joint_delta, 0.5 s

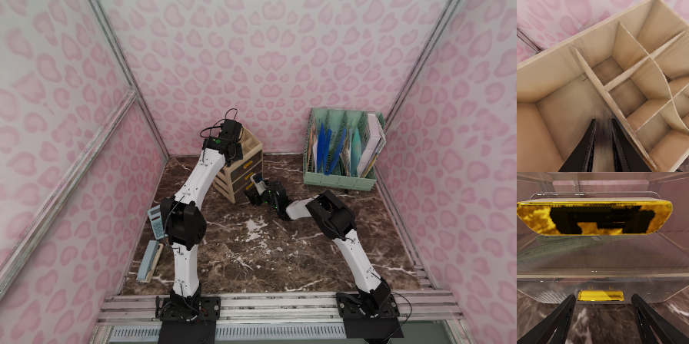R joints 38 140 81 42 -8 -2, 485 97 43, 67 69 -28, 72 -70 -1, 75. L joints -18 118 122 -57 -17 -23, 513 182 244, 64 9 -76, 16 -99 2, 23. Camera -119 63 884, 64 0 -77, -1 -100 -1

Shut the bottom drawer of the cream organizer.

R501482472512497500501 L500508525467501506499
